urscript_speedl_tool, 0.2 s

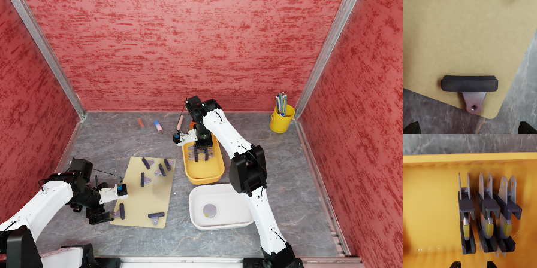R 4 770 566, -5 99 13, -14 -14 98, 17. L -330 819 319, 30 95 9, 30 -1 -95, 78. Camera 888, 0 77 63, 100 0 0

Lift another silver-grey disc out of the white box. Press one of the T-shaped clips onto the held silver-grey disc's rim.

speedl(in_tool([0.000, -0.100, -0.061, -0.09, 0.07, 0.41]), a=5) # right
rq_move(193) # right
speedl(in_tool([0.000, 0.000, 0.000, 0.00, 0.00, 0.00]), a=5) # left
rq_move(34) # left
